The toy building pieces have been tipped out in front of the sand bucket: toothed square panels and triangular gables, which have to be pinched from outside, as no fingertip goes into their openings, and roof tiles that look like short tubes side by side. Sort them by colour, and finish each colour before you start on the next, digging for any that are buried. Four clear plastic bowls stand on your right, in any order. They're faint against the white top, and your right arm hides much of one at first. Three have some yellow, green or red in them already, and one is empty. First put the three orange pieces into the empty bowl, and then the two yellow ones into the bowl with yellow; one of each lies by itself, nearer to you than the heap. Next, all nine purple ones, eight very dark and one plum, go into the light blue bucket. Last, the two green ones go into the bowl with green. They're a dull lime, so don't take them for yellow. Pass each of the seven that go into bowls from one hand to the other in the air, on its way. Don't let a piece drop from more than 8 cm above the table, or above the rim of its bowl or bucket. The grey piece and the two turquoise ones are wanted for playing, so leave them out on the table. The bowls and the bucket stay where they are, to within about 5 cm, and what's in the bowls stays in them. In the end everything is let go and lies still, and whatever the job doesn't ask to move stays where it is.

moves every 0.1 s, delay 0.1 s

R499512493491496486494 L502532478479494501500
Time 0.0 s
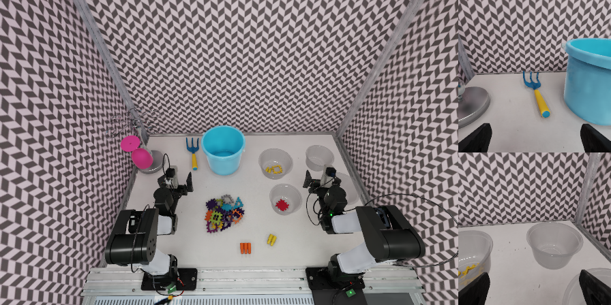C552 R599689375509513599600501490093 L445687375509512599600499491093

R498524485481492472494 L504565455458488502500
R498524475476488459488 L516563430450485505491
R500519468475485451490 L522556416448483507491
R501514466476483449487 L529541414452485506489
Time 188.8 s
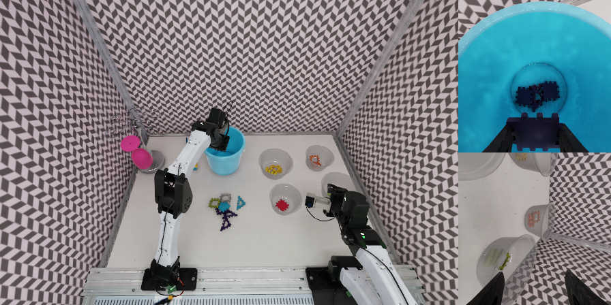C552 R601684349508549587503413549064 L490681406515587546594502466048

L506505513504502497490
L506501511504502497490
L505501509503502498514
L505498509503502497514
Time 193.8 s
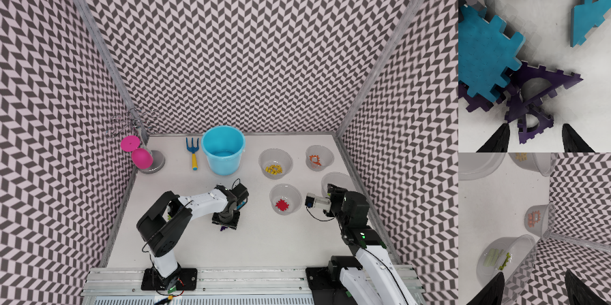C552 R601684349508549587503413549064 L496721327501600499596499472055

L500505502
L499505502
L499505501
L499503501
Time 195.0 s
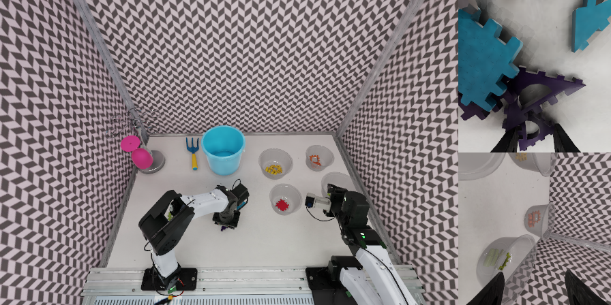C552 R601684349508549587503413549064 L497722328500600499596499472037

L499500500500500500481
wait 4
L496496493499499501490
L491492486497499503490
L489479482497499504490
L488466479497499504490
L497460488500499500490
L505459498503499496490
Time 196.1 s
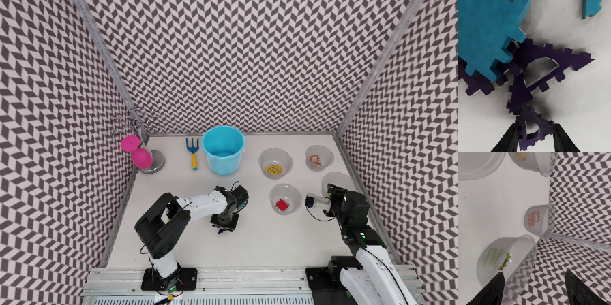C552 R601684349508549587503413549064 L494718323497600496596502471037

L508469503504499496490
L506480502503499497490
L503487500
L503488502
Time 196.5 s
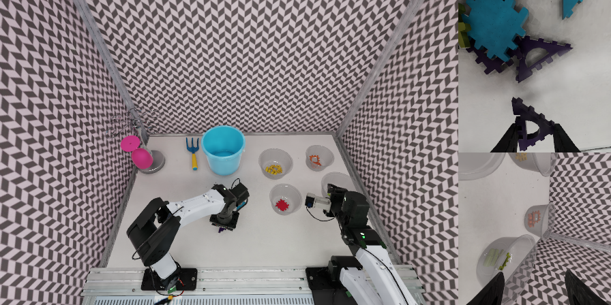C552 R601684349508549587503413549064 L495712323499600498596500471037

L503488502
L504488503502498498490
L504489503502498498490
L504492503
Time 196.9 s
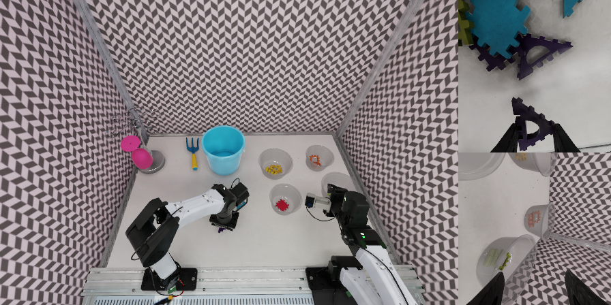C552 R601684349508549587503413549064 L495711323499600498596500472037

L501497501
hold
hold
hold
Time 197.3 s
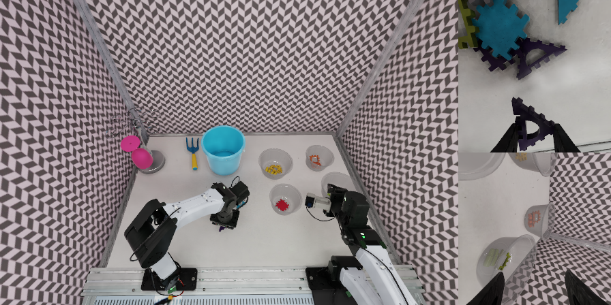C552 R601684349508549587503413549064 L495709323500600499596499473037

hold
L495488511503503501490
L490475522506506501490
L489455541512508499490
L488441555517508496490
L489435561519508495490
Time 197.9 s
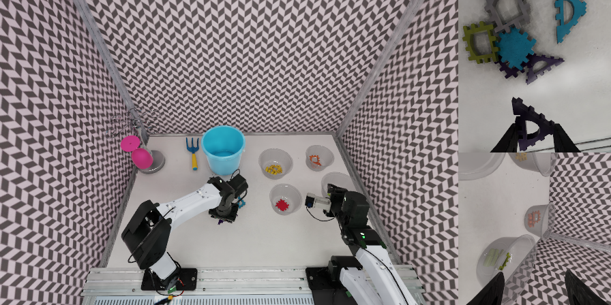C552 R601684349508549587503413549064 L494700331502600507596500471037

L490435561519508495490
L492438562518508495490
L493440564518507495490
L494452572516507496490
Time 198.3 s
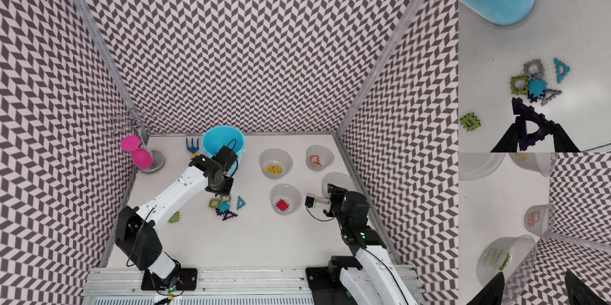C552 R601684349508549587503413549064 L492677351512595529595498468037

L496466578513507497490
L498484586508506499490
L501494589506505498490
L505505592507505497490
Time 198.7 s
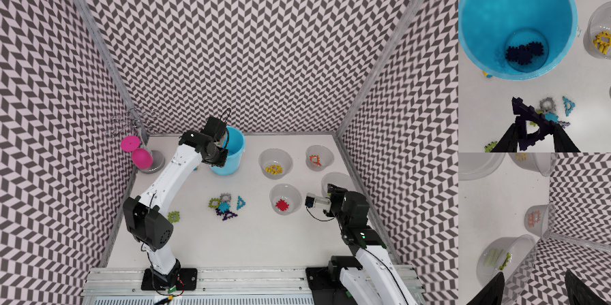C552 R601684349508549587503413549064 L489662377515589544595500468037

L507513592509504496490
L510532575508504496490
L513547560508503496490
L511556534502503498490
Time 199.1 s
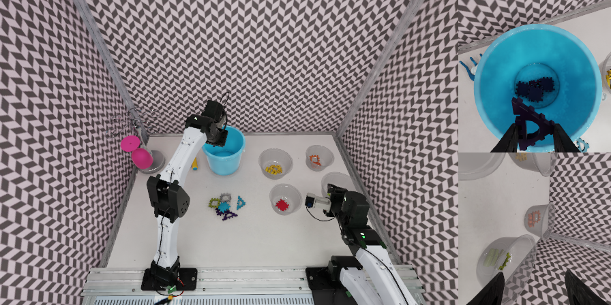C552 R601684349508549587503413549064 L489666402516585550595500469037

L509556521498503500490
L507540516499503499490
L505526513500503499490
L505516512501503498490
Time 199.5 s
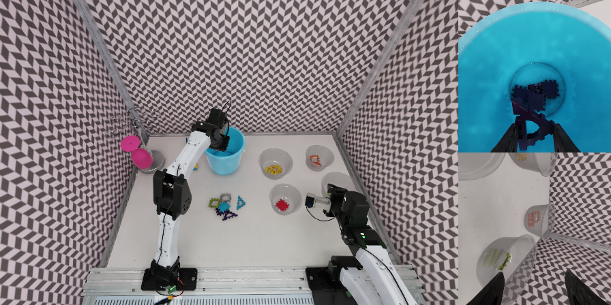C552 R601684349508549587503413549064 L490679405515587548595500469037

L505512512502503498490
L504512511501503498514
L504512510501503499509
L498500494497505501520
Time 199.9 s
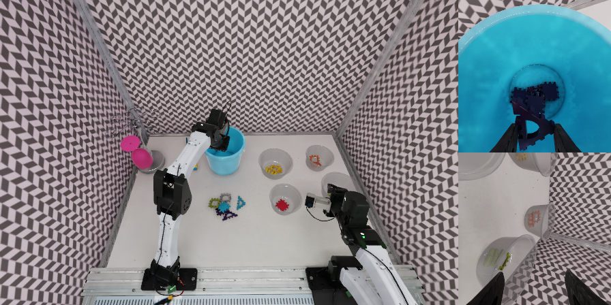C552 R601684349508549587503413549064 L491679407516586549595500468043

L493485478493507504511
L486467454493518508518
L482453437494529512511
L477461418494540516506
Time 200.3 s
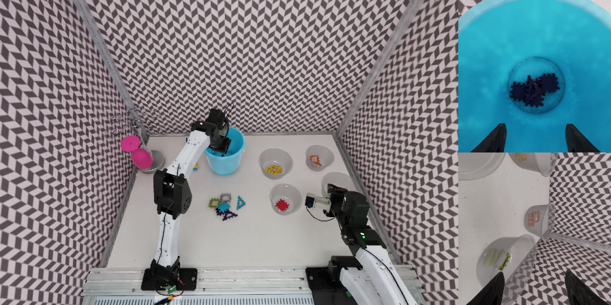C552 R601684349508549587503413549064 L489679402517589542591502459065

L475470407495548518500
L477494410494553518500
L482512422493556516500
L488534441492557513500
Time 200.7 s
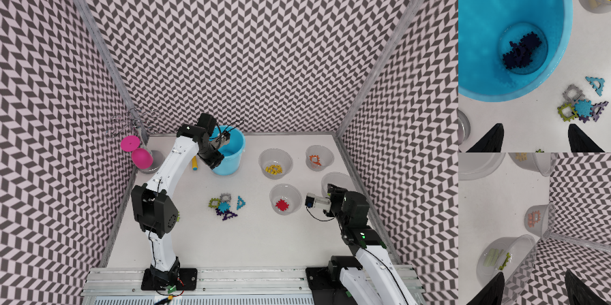C552 R601684349508549587503413549064 L482672376517594529564512424068

L491547454491557511500
L491554463490555509500
L493555468490553507500
L495548472489540505500
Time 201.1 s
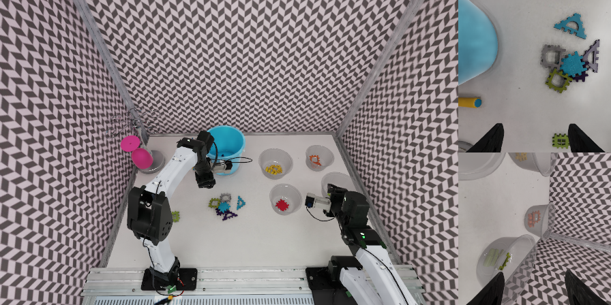C552 R601684349508549587503413549064 L478688362515599507515505401068

L496545473487528505500
L498527480490517503500
L499511486494510501500
L500501491497505500500
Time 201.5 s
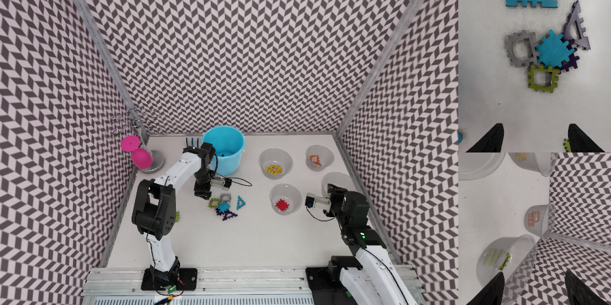C552 R601684349508549587503413549064 L476701356510599495487496401068

L500499491497503500500
L500499490497502500500
L500499490497501500500
L499499490497500500500
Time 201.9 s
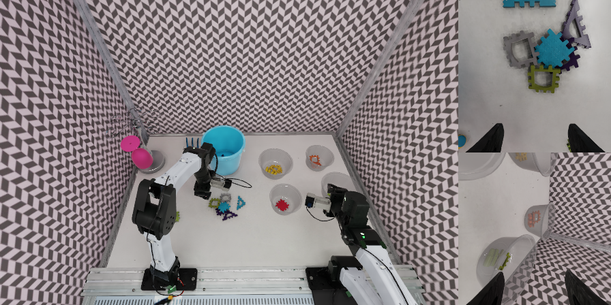C552 R601684349508549587503413549064 L476702357510599495484496401068

L499498492
L500497494
L501496496
L501496498
